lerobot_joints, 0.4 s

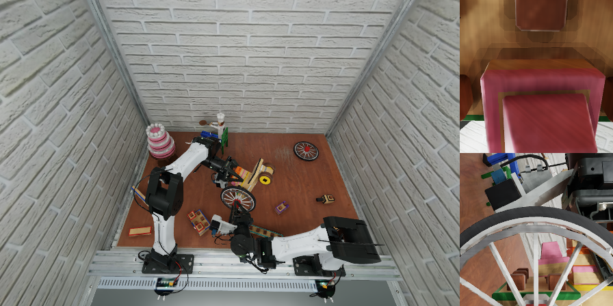R joints 88 94 42 35 75 -55, 176 38 184, 97 21 -9, 15 -29 94, 28. L joints -22 114 97 -79 78 -98, 280 13 231, -39 -90 -19, 90 -34 -25, 31. Camera -115 67 889, 62 0 -79, 1 -100 1
{"right_j1.pos": 88.5, "right_j2.pos": 93.9, "right_j3.pos": 41.9, "right_j4.pos": 35.1, "right_j5.pos": 75.5, "right_j6.pos": -55.2, "right_grip.pos": 30, "left_j1.pos": -22.4, "left_j2.pos": 113.8, "left_j3.pos": 96.6, "left_j4.pos": -78.8, "left_j5.pos": 78.5, "left_j6.pos": -98.3, "left_grip.pos": 33}

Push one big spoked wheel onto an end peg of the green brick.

{"right_j1.pos": 84.2, "right_j2.pos": 96.1, "right_j3.pos": 40.4, "right_j4.pos": 36.2, "right_j5.pos": 82.2, "right_j6.pos": -57.7, "right_grip.pos": 0, "left_j1.pos": -23.8, "left_j2.pos": 112.7, "left_j3.pos": 94.6, "left_j4.pos": -86.6, "left_j5.pos": 80.7, "left_j6.pos": -102.3, "left_grip.pos": 0}
